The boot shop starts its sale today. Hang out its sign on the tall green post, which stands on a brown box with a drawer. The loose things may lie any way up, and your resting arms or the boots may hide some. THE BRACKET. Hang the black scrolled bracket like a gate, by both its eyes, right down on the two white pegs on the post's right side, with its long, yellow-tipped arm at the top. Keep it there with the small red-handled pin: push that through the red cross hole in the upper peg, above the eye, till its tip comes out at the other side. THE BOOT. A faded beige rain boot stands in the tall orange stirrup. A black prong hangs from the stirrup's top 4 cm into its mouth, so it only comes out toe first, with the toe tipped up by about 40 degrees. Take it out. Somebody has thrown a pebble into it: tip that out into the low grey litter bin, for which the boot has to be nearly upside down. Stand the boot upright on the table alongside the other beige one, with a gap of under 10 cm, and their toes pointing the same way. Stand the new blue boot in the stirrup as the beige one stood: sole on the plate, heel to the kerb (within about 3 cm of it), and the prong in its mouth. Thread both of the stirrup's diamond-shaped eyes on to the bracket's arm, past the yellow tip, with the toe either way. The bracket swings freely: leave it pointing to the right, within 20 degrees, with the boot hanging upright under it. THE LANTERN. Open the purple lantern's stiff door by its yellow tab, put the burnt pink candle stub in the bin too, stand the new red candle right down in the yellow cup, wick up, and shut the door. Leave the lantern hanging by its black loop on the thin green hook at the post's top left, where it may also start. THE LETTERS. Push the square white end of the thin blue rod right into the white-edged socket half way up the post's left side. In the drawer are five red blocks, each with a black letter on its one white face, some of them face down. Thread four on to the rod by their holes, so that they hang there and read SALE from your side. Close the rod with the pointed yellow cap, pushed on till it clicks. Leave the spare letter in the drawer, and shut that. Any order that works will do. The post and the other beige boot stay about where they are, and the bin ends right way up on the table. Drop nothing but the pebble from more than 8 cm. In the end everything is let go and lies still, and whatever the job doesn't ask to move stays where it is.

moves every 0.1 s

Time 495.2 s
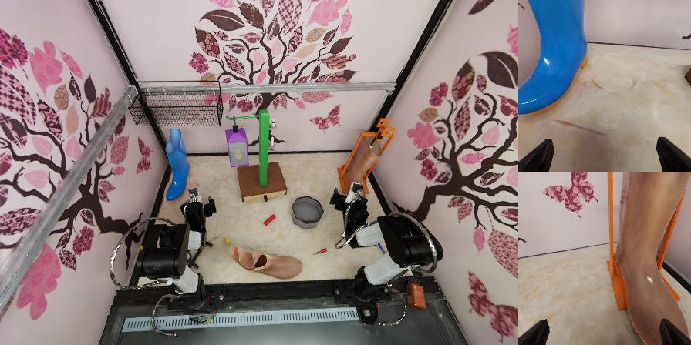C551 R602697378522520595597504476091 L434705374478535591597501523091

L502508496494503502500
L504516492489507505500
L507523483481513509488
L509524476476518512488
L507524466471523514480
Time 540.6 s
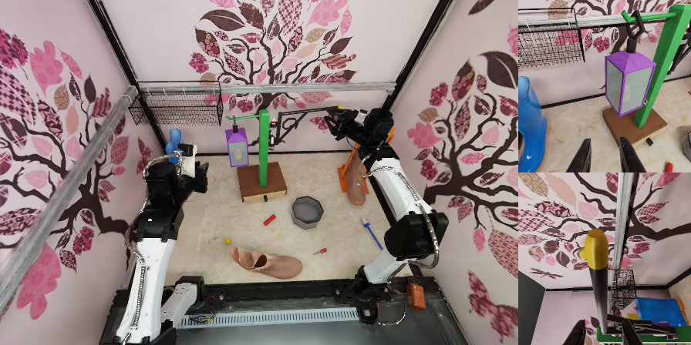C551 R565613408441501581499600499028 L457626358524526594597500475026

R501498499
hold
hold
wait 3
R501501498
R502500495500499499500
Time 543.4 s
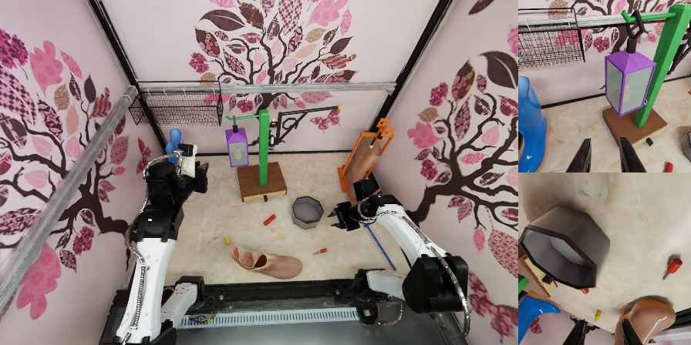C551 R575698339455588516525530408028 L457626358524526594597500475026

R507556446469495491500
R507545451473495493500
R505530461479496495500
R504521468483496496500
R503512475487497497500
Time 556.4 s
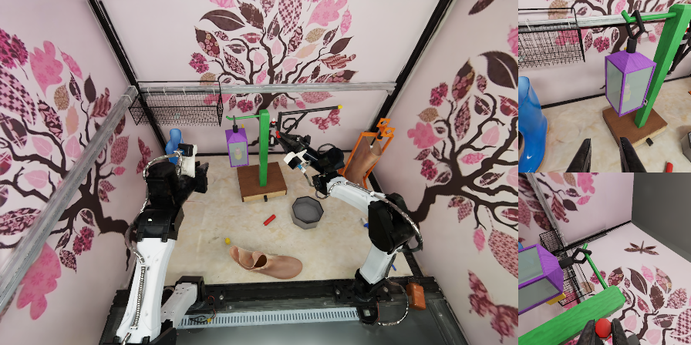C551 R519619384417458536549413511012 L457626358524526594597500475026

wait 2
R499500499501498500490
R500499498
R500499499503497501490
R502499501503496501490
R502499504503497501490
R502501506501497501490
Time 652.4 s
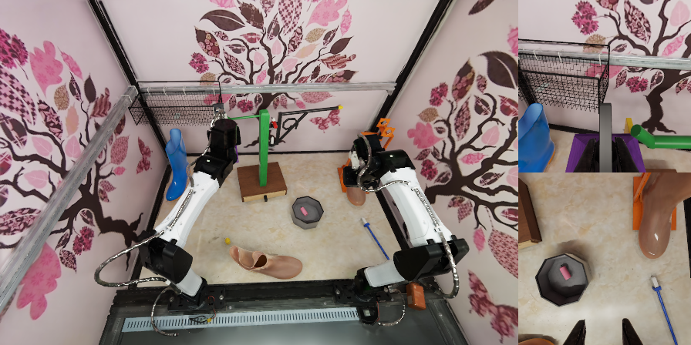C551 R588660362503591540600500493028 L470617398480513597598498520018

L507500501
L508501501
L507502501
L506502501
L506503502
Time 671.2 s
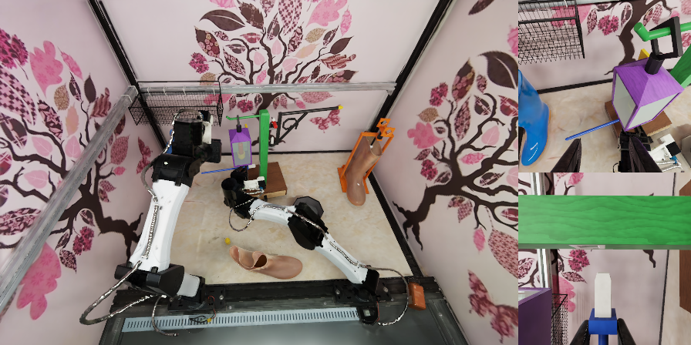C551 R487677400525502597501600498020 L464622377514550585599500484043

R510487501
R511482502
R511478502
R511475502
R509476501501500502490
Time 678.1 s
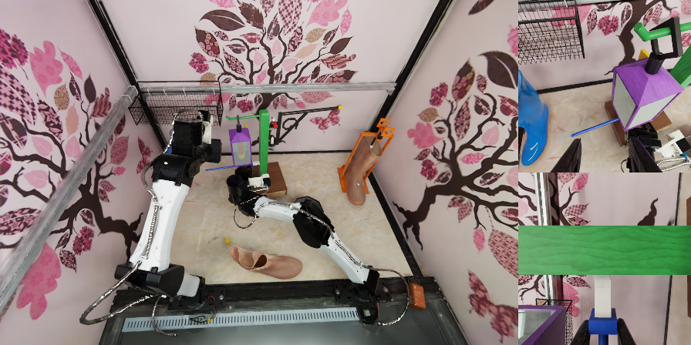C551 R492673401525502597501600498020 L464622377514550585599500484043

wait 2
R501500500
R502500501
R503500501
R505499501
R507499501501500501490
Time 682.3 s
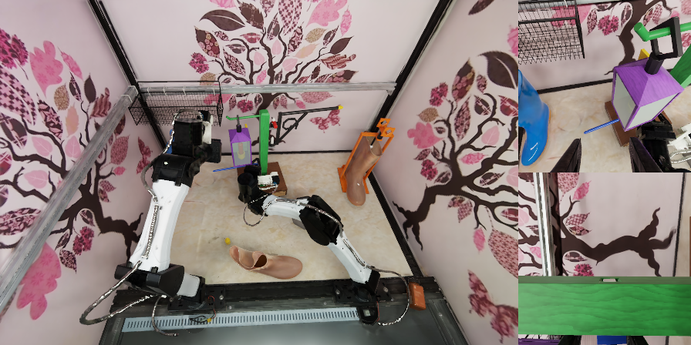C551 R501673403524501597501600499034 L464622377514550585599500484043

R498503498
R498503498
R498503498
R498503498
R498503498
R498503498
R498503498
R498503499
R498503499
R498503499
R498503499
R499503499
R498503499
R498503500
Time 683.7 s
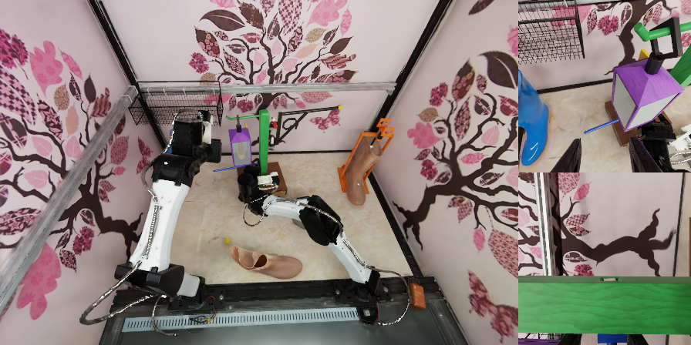C551 R501672402525501597501600499034 L464622377514550585599500484043

R498503500
R498503500
R499503500
R499503500
R499503500
R499502500
R499502500
R499502500
R498502500
R499502500
R499502500
R499502500
R499502500
R499502496500500500500
R499501492500501501500
R496502482
R494502474499501499500
R489506468496495493500
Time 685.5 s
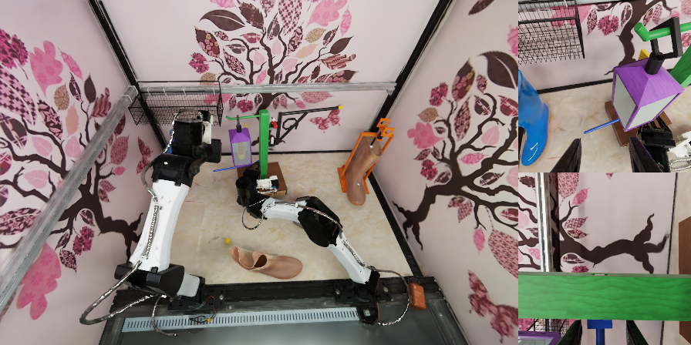C551 R501676398527502596504600497034 L464622377514550585599500484043

R484504467494490488500
R488508475488483478500
R492512486483478470500
R496518490480474465500
R499524493478473463500
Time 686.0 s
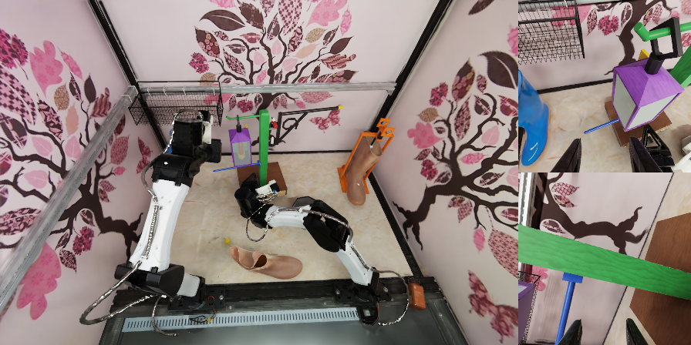C551 R499684389511513599536592484034 L464622377514550585599500484043

R501528492477473463500
R502530490477472463500
R503531487477471464500
R505532485476471464500
R507531483476470465500
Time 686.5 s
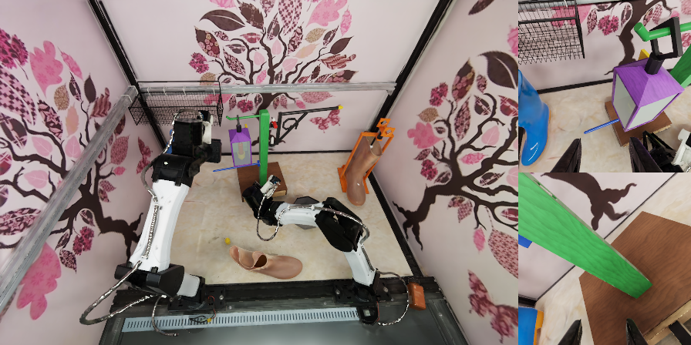C551 R502696386495539592577560479034 L464622377514550585599500484043

R509531481476469466500
R512532478476469466500
R513531477476468467500
R514530477477469469500
R515528478478469471500
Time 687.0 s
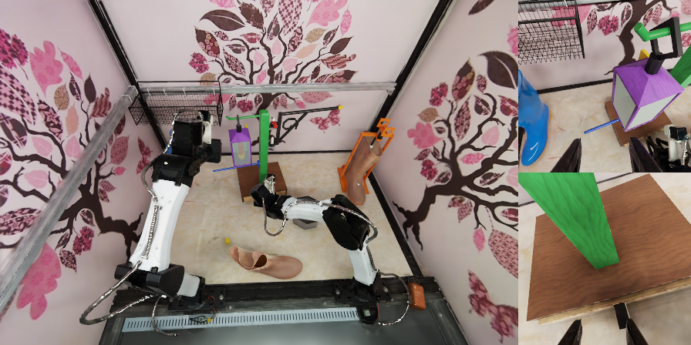C551 R508709381490566575598517498034 L464622377514550585599500484043

R512521482481473477500
R508514486484477482500
R502503492490484490500
R498499496494490496500
R497499497496494499500
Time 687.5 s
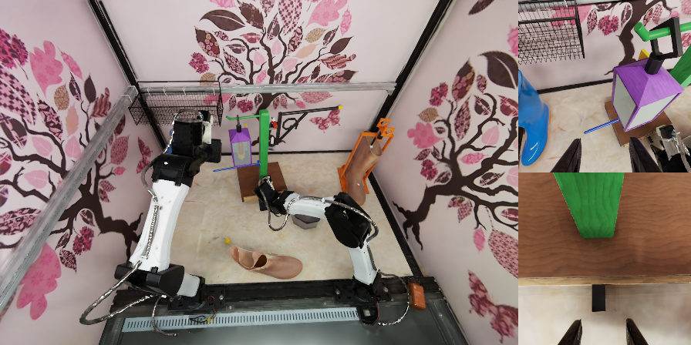C551 R513714378492578562599497517034 L464622377514550585599500484043

R496498498497496501500
R496497499498498502500
R495497499498498503500
R495497499498499503500
R495497499498499503500
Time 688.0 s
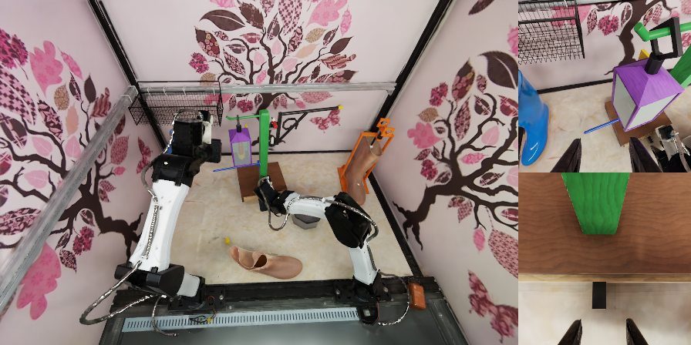C551 R512715378491579561598497519034 L464622377514550585599500484043

R496497500499499503500
R498498500
hold
hold
R499498500
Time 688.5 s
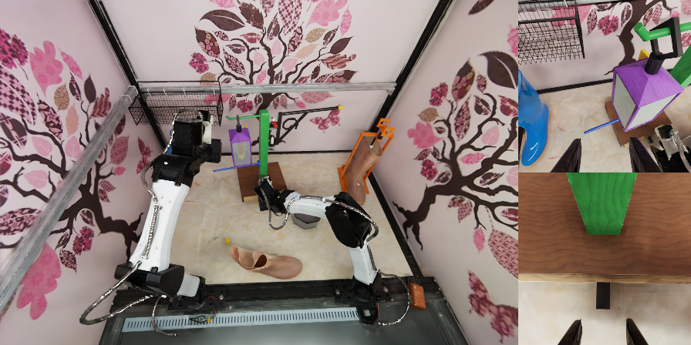C551 R512714378489579560598499519034 L464622377514550585599500484043

hold
R500498500
R500498500
hold
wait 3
R500500501
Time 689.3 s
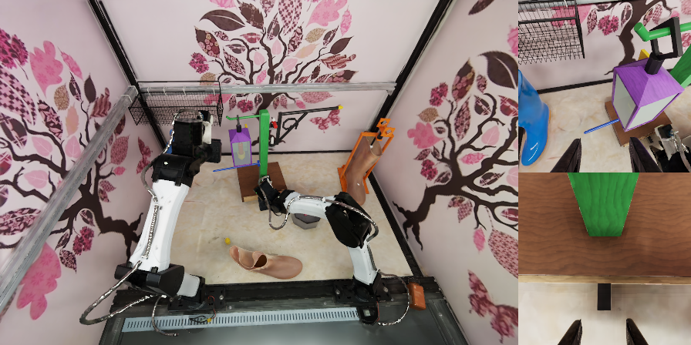C551 R512714378489579560598499519034 L464622377514550585599500484043

R499501503
R498505506501500501500
R497509510
R497515513
R498522513
R498526512
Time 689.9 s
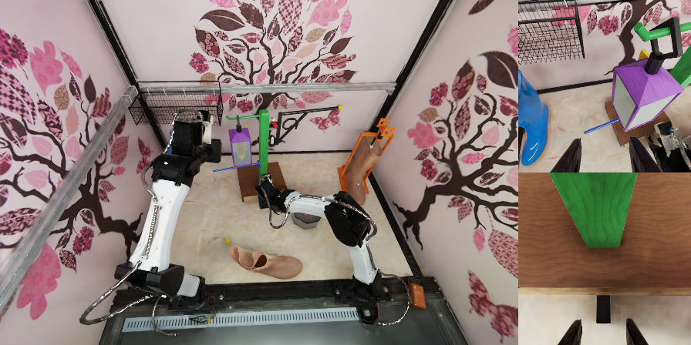C551 R511715381487577562598501518034 L464622377514550585599500484043

R497525510
R496519508
R496514507499499499500
R496512506
R497512505
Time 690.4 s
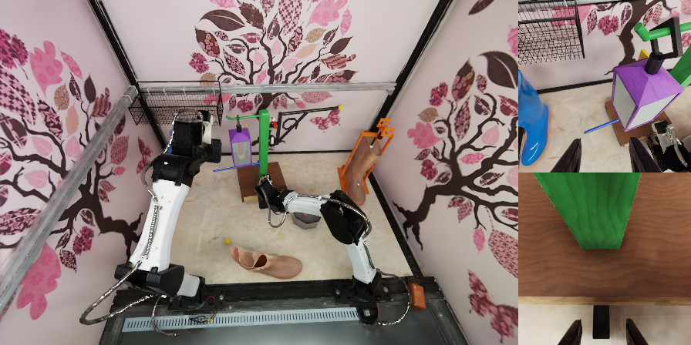C551 R511718383487577562598501518034 L464622377514550585599500484043

R498513504499500498466
R498513503499500498466
R498513503499500498486
R500513503499500498488
R500513503499500498488
R500513503499500498488
R500512500
R500512497500501499490
R503511486
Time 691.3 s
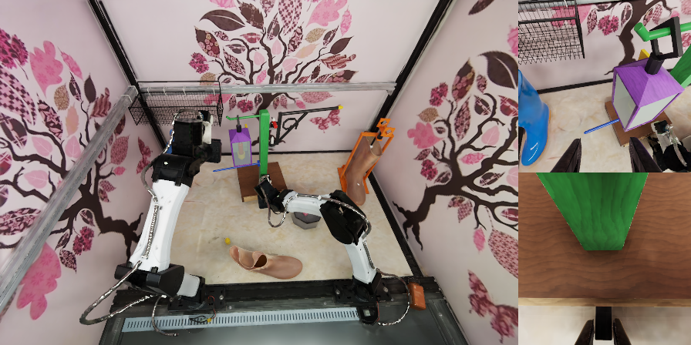C551 R511718383487577562598502518014 L464622377514550585599500484043

R505511476501502499490
R510512461
R513512447498503499490
R515512440496503499490
R516513438495503498490
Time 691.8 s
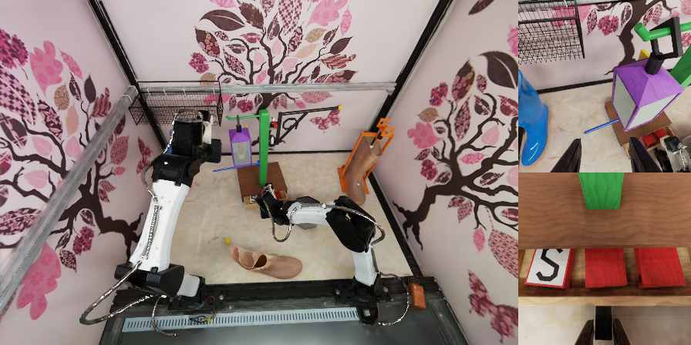C551 R513718370487575565598501518014 L464622377514550585599500484043

R516513438495503498490
R516513437495503498490
R515513443495502498490
R513513450494501498490
R511513460494501498490
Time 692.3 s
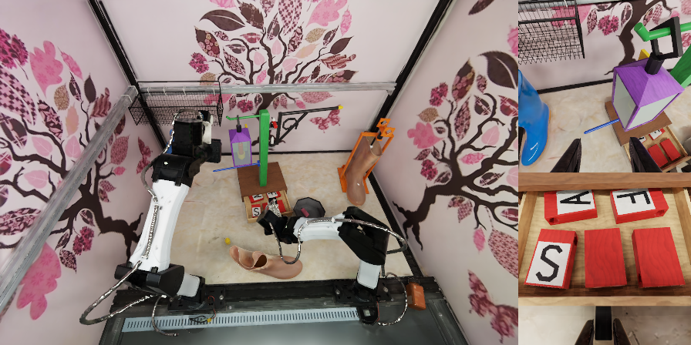C551 R516718352488574566598501518014 L464622377514550585599500484043

R510513466494500497490
R508513472494500497490
R508513476494499497490
R507513479494499498490
R507513481494499498490
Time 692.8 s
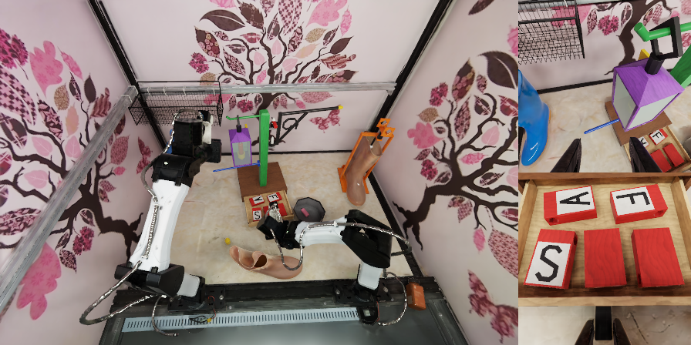C551 R517718349488574566598500517014 L464622377514550585599500484043

R507513482494499498490
R506513483494499498490
R506513483494499498523
R506513484494499498523
R506512484494499498519
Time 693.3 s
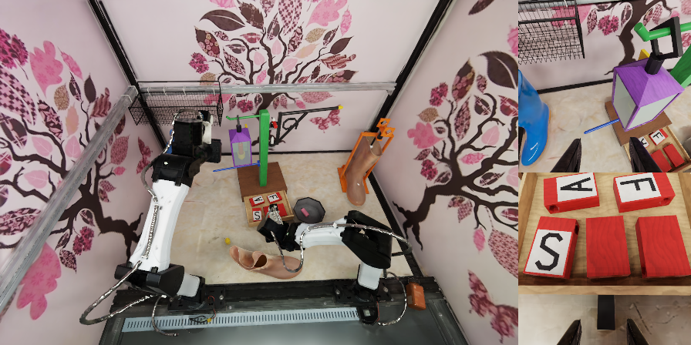C551 R517720345487577563598501519035 L464622377514550585599500484043

R506506492497500498500
R504501499
R502498501
R501497502
R501497502
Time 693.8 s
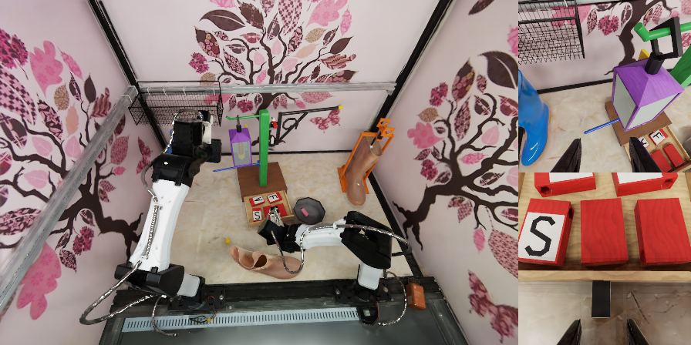C551 R519722343489579561598500519035 L464622377514550585599500484043

R501497502
R501497502
R500497502
R500496502
R500497502
R500497502
R500498502
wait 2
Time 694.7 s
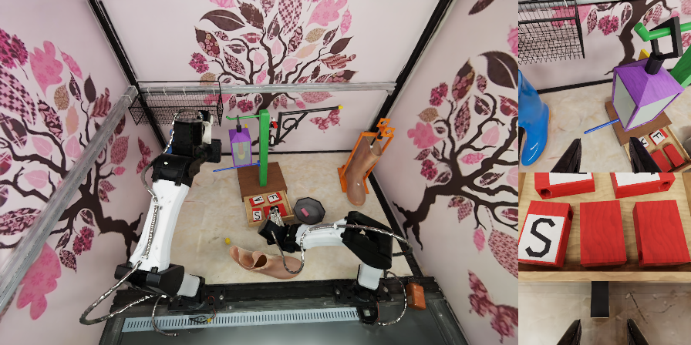C551 R519721344489578561598500519035 L464622377514550585599500484043

hold
R498499502
R497499503
R496500506
R495500510500499500500
R495500514
R494500516
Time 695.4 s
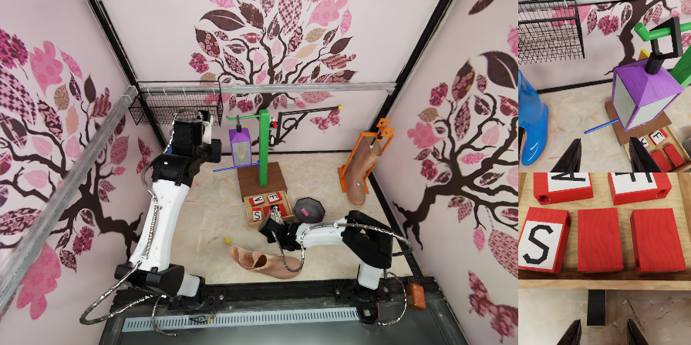C551 R519721346489578562598499519035 L464622377514550585599500484043

R492502513
R492504510498500501500
R493507505
R494508503497499500500
R495508501497499500465
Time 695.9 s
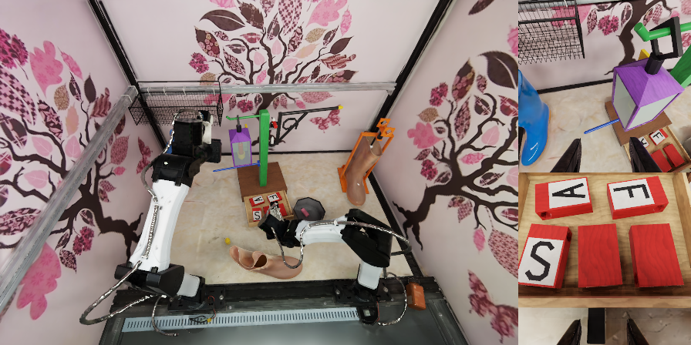C551 R518719349488577563598500519026 L464622377514550585599500484043

R495508501497499500465
R497508502497500499485
R499508502497500498487
R499508501497500499487
R499508498498500499487
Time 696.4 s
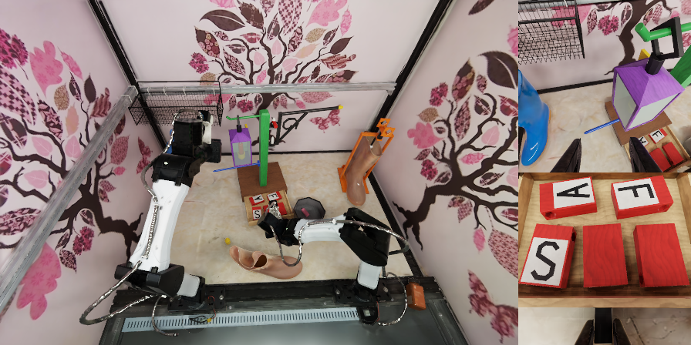C551 R517719350488577563598500519014 L464622377514550585599500484043

R500508495
R501508493
R502508489
R504508486
R505508482
R505508478
R505508477497500500490
R505508479497500500490
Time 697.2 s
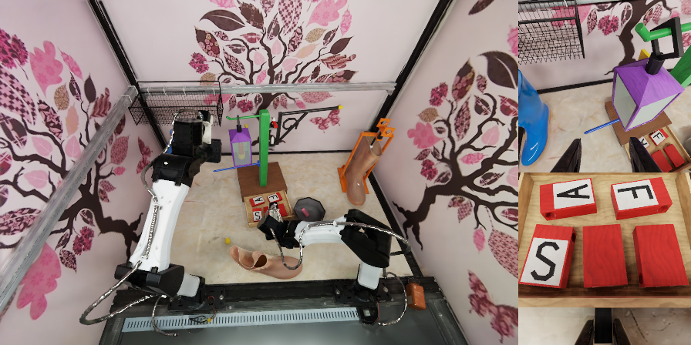C551 R518719348489576564598499519014 L464622377514550585599500484043

R504508483496500500490
R503508485496500500490
R503508486496500500490
R503508486496500500490
R503508486496500500523
R503508486496500500523
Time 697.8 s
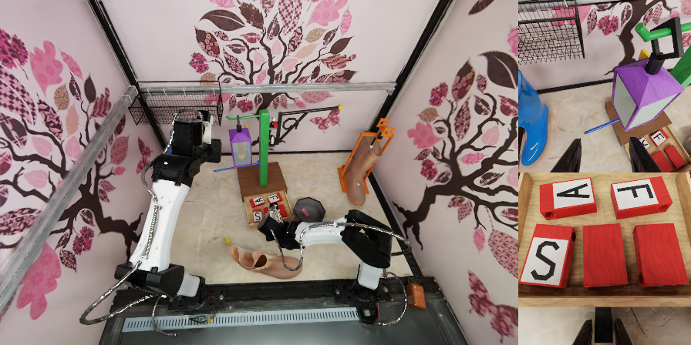C551 R518720346489577563598500519026 L464622377514550585599500484043

R503508486496500500519
R503503493
R502498500
R500496503
R500496503
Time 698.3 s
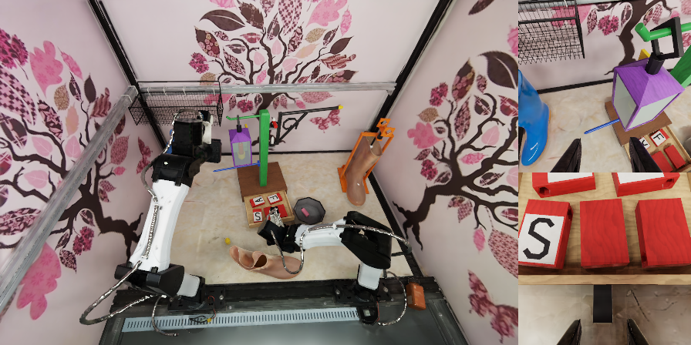C551 R519722343489579560598500518035 L464622377514550585599500484043

R499496503
R499496502
R499496502
R499496502
R499496502
R499496501
R499497501
R499498501
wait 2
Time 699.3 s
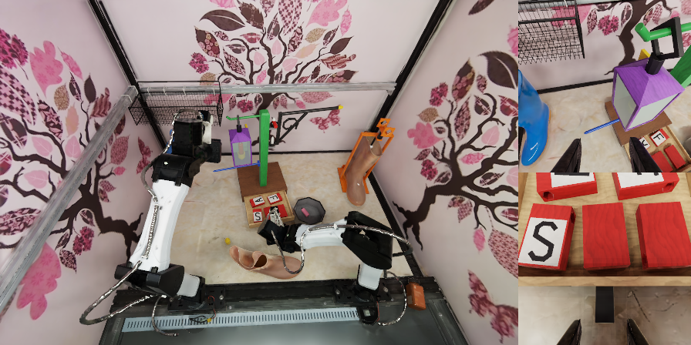C551 R518721343488579561598500519035 L464622377514550585599500484043

hold
R504498498500500498500 L499504498499498501500
R507496495500501496500 L497507497497496503500
R511487489498500495500 L500512493495494505500
R513480484497500494500 L500516490493493507500
R520470490495499494500 L505517488492494507500
R528465499493500494500 L504517487492494508500
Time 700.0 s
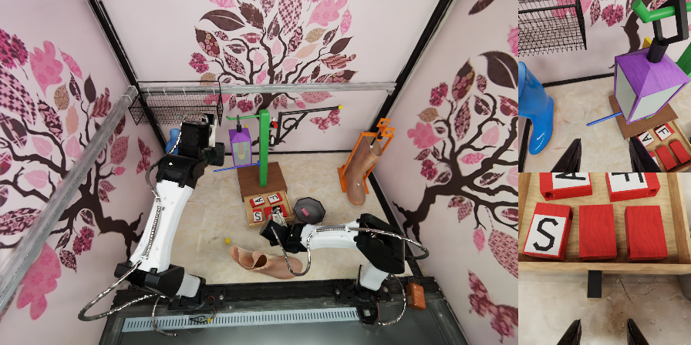C551 R523714340491580559598497520035 L465625374507555583599505488043

R541461516490502494500 L503515488493494507500
R551461528488503494500 L503513488494494506500
R557462532487503495500 L502511490496495505500
R557463529486501496500 L502509490496495505500
R555463527486500497500 L501509490497496504500
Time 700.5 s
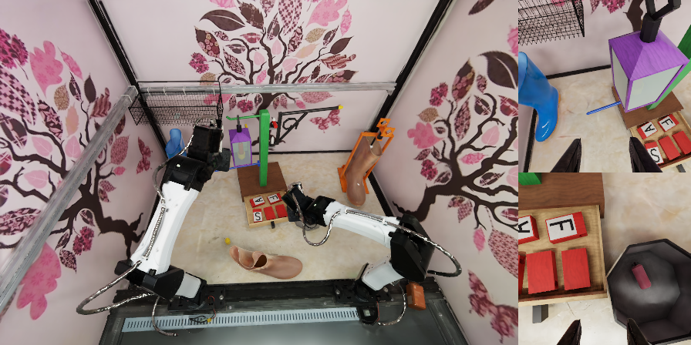C551 R544696356499585553600495509035 L468628371502559581599511490043

R554463526487499499500 L501509489497496503500
R553463526489499500500 L501509489497496503500
R553463526491500501500 L501507487497496502500
R546466524493500503500 L501505486498496501500
R539470522495500503500 L500506484499496500500
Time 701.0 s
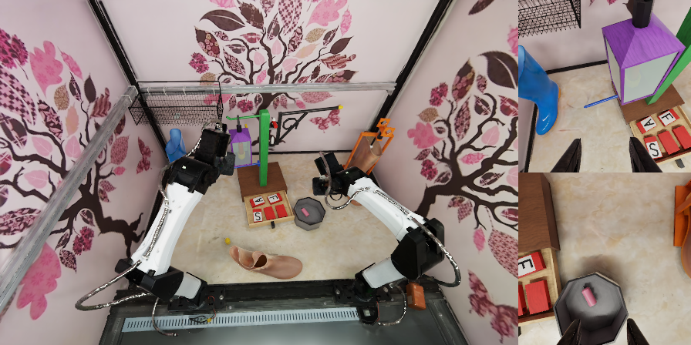C551 R568678371503587550600497499035 L471630368499561579599513491043

R525483516495500503500 L502507483499495498500
R515493512496500502500 L504507482500494496505
R504501506495499502500 L512524480497493492507
R498504502496498502500 L518543476494493489505
R496504502496498502500 L521563480491492491500
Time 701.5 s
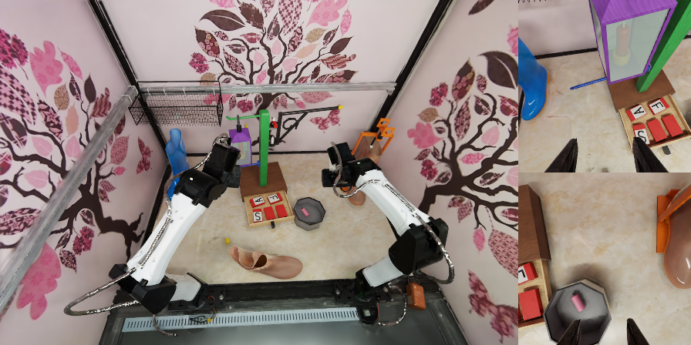C551 R575674375503587549600498497035 L476642360501566575600507493050

R496504502497498502500 L521570487490491494500
R496504502497499503500 L521572494491490495500
R496503502497499503500 L522573496492490495500
R496503502498499502500 L525575497493488492500
R497501501 L529576497494487488500
